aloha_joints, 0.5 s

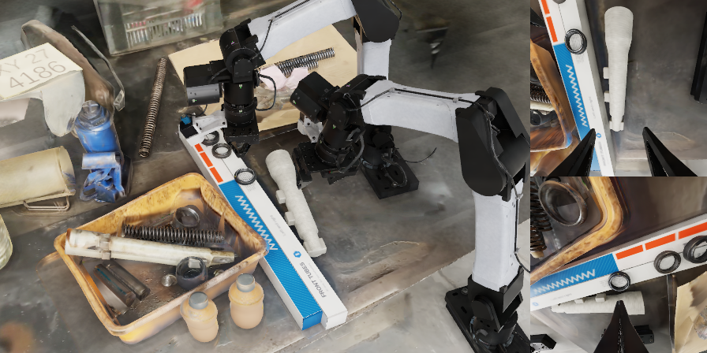R joints -6 96 73 -66 -1 5, 297 -261 113, 1 1 -100, -21 -98 -2, 0. L joints -62 103 84 -55 -1 29, 190 -120 130, 15 -23 -96, -99 1 -15, 63. Camera 575 709 1058, -23 -67 -71, -95 33 0
[-1.077, 1.803, 1.471, -0.966, -0.019, 0.512, 0.66, -0.111, 1.667, 1.266, -1.156, -0.010, 0.093, 0.00]

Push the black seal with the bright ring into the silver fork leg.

[-1.095, 1.839, 1.487, -0.943, -0.001, 0.531, 0.66, -0.107, 1.678, 1.260, -1.167, -0.006, 0.098, 0.00]
